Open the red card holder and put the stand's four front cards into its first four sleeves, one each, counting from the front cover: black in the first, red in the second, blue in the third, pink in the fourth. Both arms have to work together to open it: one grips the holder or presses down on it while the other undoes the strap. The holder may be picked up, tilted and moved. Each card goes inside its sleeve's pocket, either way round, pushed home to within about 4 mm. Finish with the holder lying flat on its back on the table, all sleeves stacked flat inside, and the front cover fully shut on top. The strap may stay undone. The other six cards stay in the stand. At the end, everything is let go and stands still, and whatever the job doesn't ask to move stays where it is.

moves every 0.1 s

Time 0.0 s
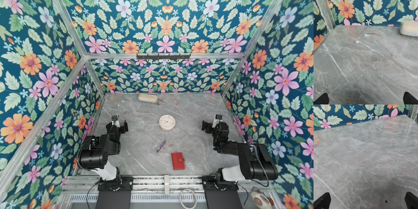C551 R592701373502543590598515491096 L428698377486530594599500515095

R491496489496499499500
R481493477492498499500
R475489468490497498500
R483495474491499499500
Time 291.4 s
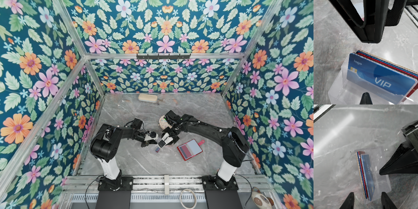C551 R512697331454587482433479571036 L501710337586548486486496401000

R498506487497486499500 L498505499
R495506488498485499500 L498505499
R495507487498485499500 L498504499
R499507486496488498500 L498504499
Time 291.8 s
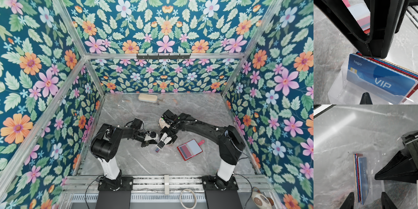C551 R510697331455587480425476562036 L501710337587548486486496401000

R502507486495492498500 L498504499
R505507486494495497500 L498504499
R505506486494497497500 L498504499
R505506486494497497500 L498504499
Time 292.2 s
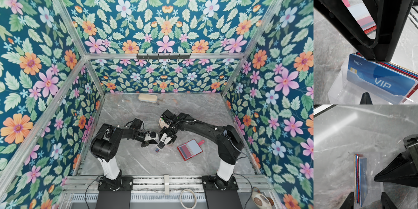C551 R510697331456588479423476559036 L501710337587548486486496401000

R504506487494497498500 L498504499
R504506488494498498500 L498504499
R503505492496499498500 L498504499
R502503495497499499500 L498504499
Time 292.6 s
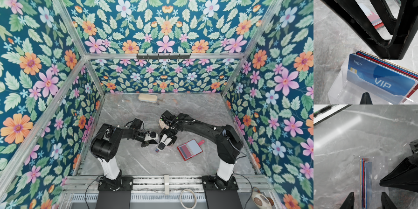C551 R510698329458587475421479558036 L501710337587548486486496401000

R502502497 L498504499
R501502498 L498504499
L498504499
L498504499
L498504499
L498504499
L498504499
L498504499
R501510501500500503500 L498504499
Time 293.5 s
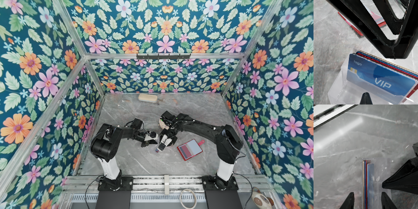C551 R511699328458587473421480558036 L501710337587548486486496401000

R500518502500499506500 L498504499
R499524503500498509500 L498504499
R494522507502497512500 L498504499
R491520510503498511500 L498504499
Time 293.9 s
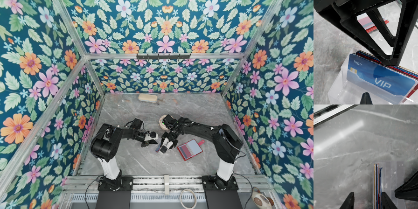C551 R512707326455584470421478557036 L501710337587548486486496401000

R490518510503498508500 L498504499
R490513509503499506500 L498504499
R492512509503499504500 L498504499
R495511507502500503500 L498504499
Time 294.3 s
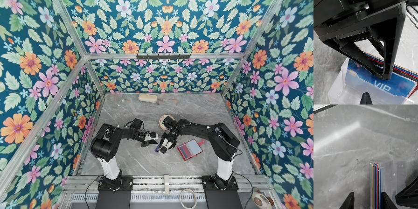C551 R510712328452582470421474555036 L501710337587548486486496401000

R497508505 L498504499
R499506503 L498504499
R500505503 L498504499
R502503501 L498504499
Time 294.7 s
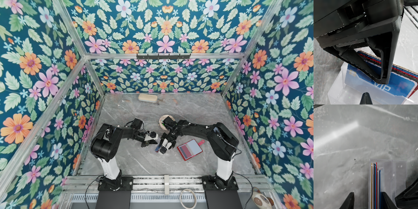C551 R509713328450582471421471555036 L501710337587548486486496401000

R503502500 L498504499
R504501499500500499495 L498504499
R506499499500500499495 L498504499
R507499498500501499494 L498504499
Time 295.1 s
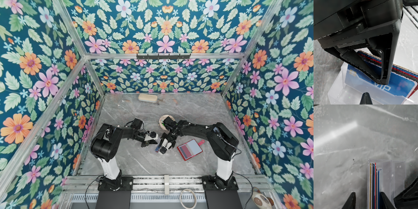C551 R509714328449581472422470554032 L501710337587548486486496401000

R507498498 L498504499
R509496497 L498504499
R510493496 L498504499
R511490496500501499495 L498504499
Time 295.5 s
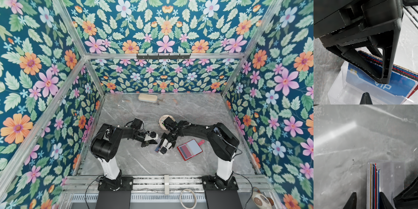C551 R509713328448581472422469554029 L501710337587548486486496401000

R511488496501501500495 L498504499
R510486497502501501495 L498504499
R509485497502501502500 L498504499
R508488497 L498504500
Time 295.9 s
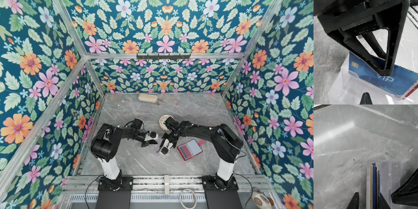C551 R510711328446580474423466554024 L501710337587548486486496401000

R507492498 L498504500
R506494498 L498504500
R506494498 L498504500
R506495498 L498504500
R506494498 L498504500
R506495498 L498504500
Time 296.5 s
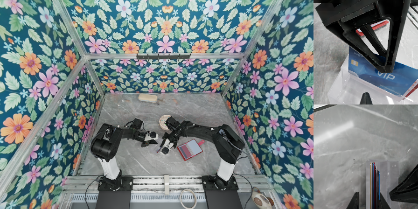C551 R511710328445580474423465554024 L501710337587548486486496401000

R505497498 L498504500
R504499498 L498504500
R503501498 L498504500
R502502499 L498504500
R502502499 L498504500
R502502499 L498504500
R502502499 L498504500
R502502499 L498504500
R502502499 L498504500
R502502499 L498504500
R502502499 L497504500
R502502499 L497504500
R503501498 L498504500
R504499497 L498504500
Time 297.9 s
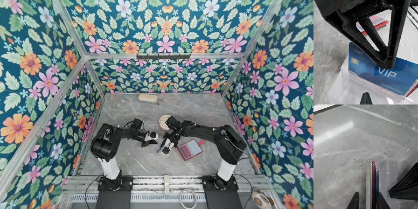C551 R511708327445580475424465554024 L501710337587547486486496401000

R504498497500500498492 L498504500
R503496497500500499492 L497504500
R503495498500500498490 L497504501
R502495498499500498494 L497504501
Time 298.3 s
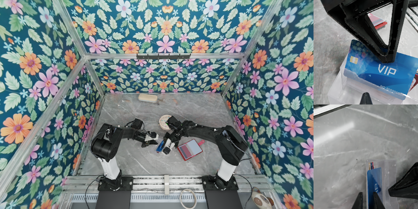C551 R512707327446580474423465554013 L501709336587547485485495401000

R500496500 L497504501
R499498502 L496504501
R498498502 L496504501
R498498503 L497504501
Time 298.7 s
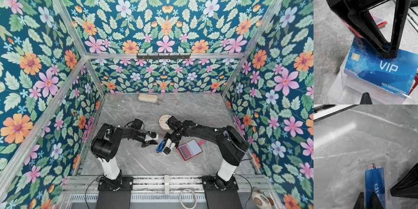C551 R513707326447580473423467555012 L501709336587547485485495401000

R497499503 L497503501
R497499504 L498503501
R496499505 L498503501
R496499505503500502500 L498503502
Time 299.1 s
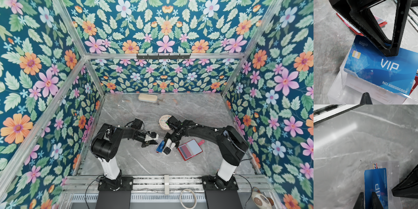C551 R514706325448580472423469555012 L501709336587547485485495401000

R495499505503500502500 L498503502
R495500505503500502500 L498503501
R496500505503500502500 L498503501
R497500505 L498503501
R497500504 L498503501
R497500503 L498503501
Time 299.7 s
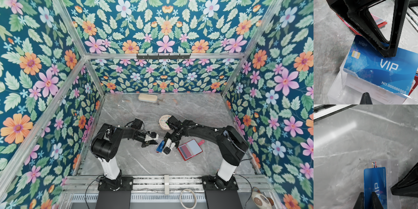C551 R513707326448581474423468555012 L501709336587547485485495401000

R497499502 L498503501
R498499501 L498503501
L498503501
L498503501
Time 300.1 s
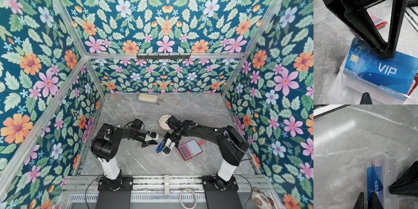C551 R513707327447581475423466554012 L501709336587547485485495401000

L498503501
R499500498 L498503501
R500500498 L498503501
L498503501
L498503501
R500500498 L498503501
R500500498 L498503501
R499499499 L498503501
R497499500 L498503501
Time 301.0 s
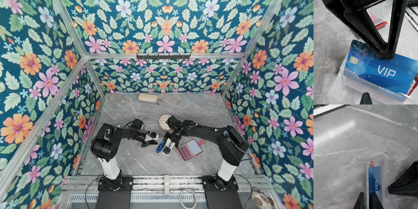C551 R513707327447581475423466554012 L501709336587547485485495401000

R496498501499500500488 L498503501
R495497502499500500488 L498503501
R498498502499500500500 L498503501
R499499501500500500500 L498503501
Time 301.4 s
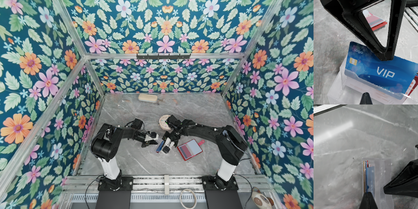C551 R511706328445580475424464554002 L501709336587547485485495401000

R500498500501501501500 L498503501
R499498500501501502500 L498503501
R498497502504501506499 L498503501
R498495502505501508499 L498503501
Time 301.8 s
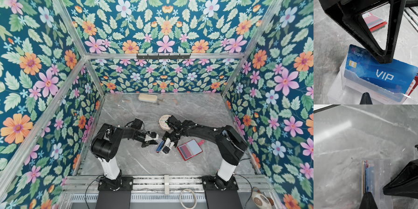C551 R511707328443579476425461553002 L501709336587547485485495401000

R499492501506501509499 L498503501
R499490501506501508499 L498503501
R500487500504500506499 L498503501
R500484500503501504499 L498503501
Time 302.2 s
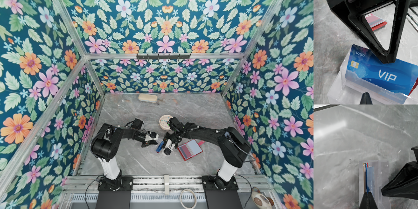C551 R511707328439576479427455551002 L501709336587547485485495401000

R502478499502501503499 L498496501
R504474498502501502499 L499489501
R506468497 L499484501
R507464496 L499479501
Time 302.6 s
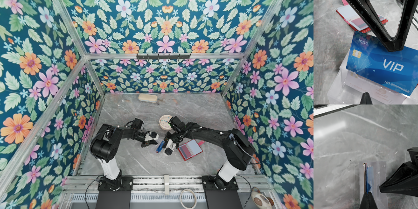C551 R512703326438576479427455551001 L501710336585551485486494401000

R506461498 L499475502
R505458499 L501470503502500497500
R504467500 L501467504503500494500
R503477500 L502465506504501492500
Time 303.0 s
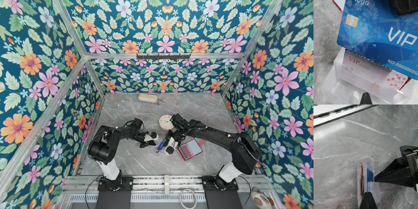C551 R514695326438576480427454551001 L499710335581556484489488401000

R502485500 L502463508505501490500
R500487501 L503462510507502489500
R499486503502500503499 L503461510508502488500
R498486503502500503499 L504460509508503488500
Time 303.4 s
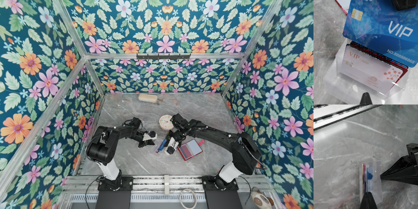C551 R514694325439576479427455552001 L496708335580557483490486402000

R498487503502500503499 L506462509508503488500
R498489502502500503499 L508464509508503487500
R499494501 L509466508508502487500
L509467509508502487500
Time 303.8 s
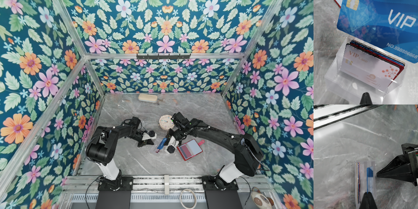C551 R514691326437575481428452551001 L495707335580557483489486402000

L510467509509502487500
L510467509509502487500
L510469508507502488500
L509476505504502489500
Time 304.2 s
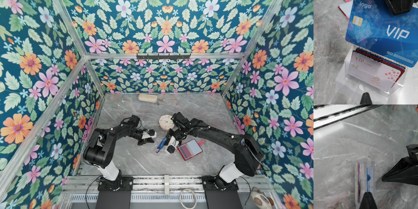C551 R514691326436575481428452551001 L496702337582556486488493401000

L508484501501501490500
L506491498499501493500
L504494497499501495500
L502497497498500497500
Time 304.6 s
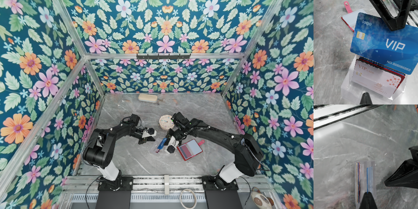C551 R514691326436575481428452551001 L497699337585550486487495401000

L501499497
L500501498
L499502498
L499503498
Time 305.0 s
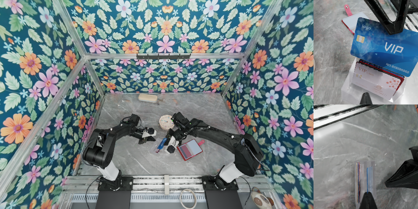C551 R514691326436575481428452551001 L498698337586549486486496401000

L499503498
L499502499
hold
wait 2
R504502501504500505500
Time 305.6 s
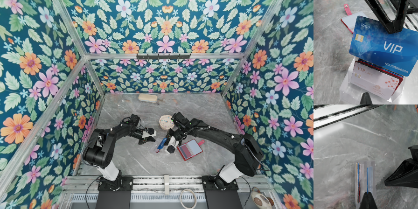C551 R514691326436575481429452551001 L498699337586549486487494401000

R507503502508500511500
R511505502511500516500 L498496502501504502517
R511502502513499519500 L497490504501507503517
R507497505515498521500 L496485507502510504530
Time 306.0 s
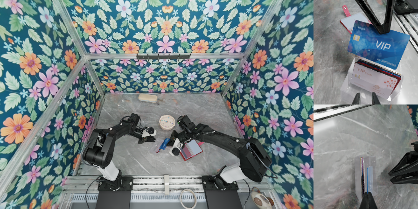C551 R518695326427567487436440548001 L498695338585549484484496401020

R505496506516498522500 L495487508502511505517
R505495505517498522500 L496495502500512507526
R505495505517498523500 L498499499498512508518
R505493505517498523500 L504502498499513509522
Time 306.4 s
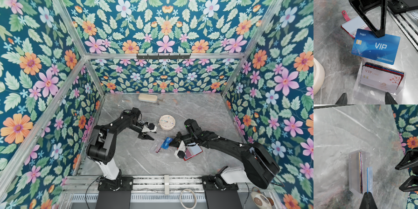C551 R522698328416554495449424540001 L498690342583552478475500403052

R505492506518498523500 L509503498499514509512
R505491505519497523500 L516507497499515509518
R506490505519497524500 L521509497499515509512
R505490504519497522500 L521512497499513509518
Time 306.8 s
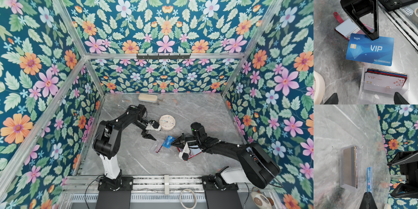C551 R525699329407536501465410528001 L504690342577556469462500407074

R505492503516498520500 L518512497499511508512
R503490502514498517500 L514511498499510508507
R502488502511499513500 L508510499499507507500
R502488501510499511500 L506510499499506506512
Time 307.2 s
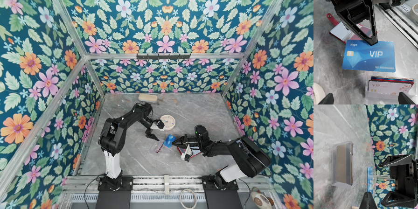C551 R525699331403522502478404517001 L509690342572559463455499411085

R503491500508500510500 L505510497499506506512
R504497499506500508500 L507510498499506506507
R504498499505501508500 L509510499499507506500
R504496499506501508500 L508510499499506506500
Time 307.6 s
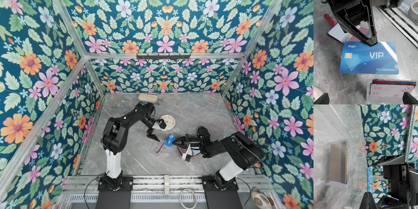C551 R526699332401515502486402512001 L511691343569561461452499412094

R505496499506501508500 L508510499499506506500
R504495499504501506500 L504510497499505505500
R503494499503501504500 L502510497499504505500
R502494498502501503500 L499510497499503504500
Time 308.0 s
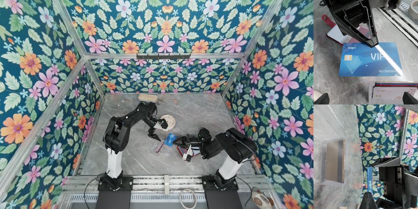C551 R526698332400509502491401508001 L513691343568561460450499414094

R502498498 L499510498499503504500
R502500498 L499510497499503504500
R502503499498503500500 L499510498499503504500
R502503499498503500500 L500508498499502504500
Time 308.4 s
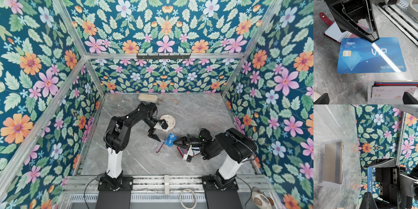C551 R527698331400508502492401507001 L513693342566563458449497414094

R501502501 L500505499499502503500
R500501503
R500500503
R500501502
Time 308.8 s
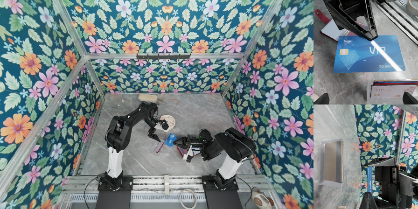C551 R527698331400508504492401508001 L513694342564564457447496415094

hold
hold
hold
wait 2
L504496497503499503500
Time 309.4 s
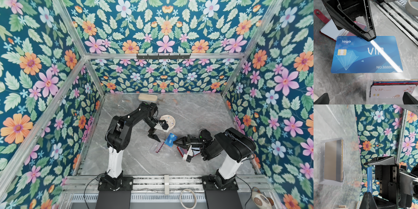C551 R527698332400508505492401508001 L513694342564564457447495415094

L507493495505498506500
L510491493508498509500
L510486494510497509500
L508485496510496506500
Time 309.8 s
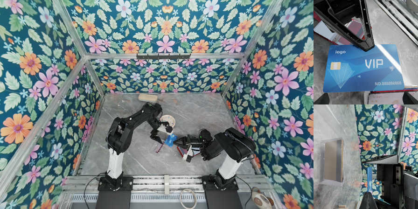C551 R527698332400508505492401508001 L517694338557571459446494416094

L506486499507496503500
L505491499505496501500
L505494499503496501500
L505494498503497500500
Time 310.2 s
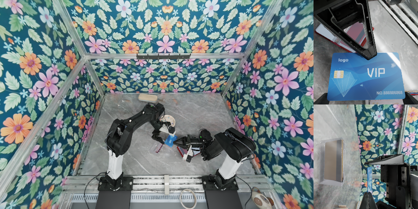C551 R527698332400508505492401508001 L519693338556574462448495415094

L504493498503498499500
L504493498503498499500
L503493498503498499500
L502493498503498499500
